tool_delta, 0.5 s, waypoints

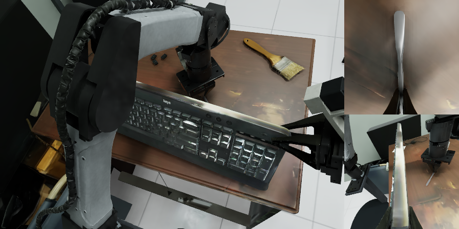R 116 401 159, -87 34 35, 44 23 87, 23. L -13 557 359, 1 100 0, 91 -1 42, 6. Camera 570, -15 87 47, 99 17 0

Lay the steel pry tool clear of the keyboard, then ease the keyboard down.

R500500500500500500489 L500500468500500500494
